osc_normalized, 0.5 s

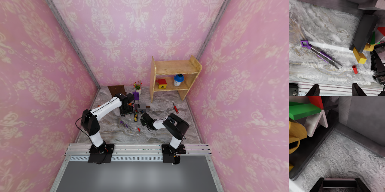R 277 -41 14, 57 40 -72, 56 -83 -1, 43. L 253 99 146, -8 -5 -100, 24 -97 3, 48. Camera -111 -54 898, 62 0 -79, 0 -100 0

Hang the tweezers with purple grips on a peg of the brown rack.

[0.000, 0.000, 0.000, 0.000, 0.000, 0.000, 0.17, -0.184, 0.105, -0.175, 0.038, 0.015, 0.584, 0.03]
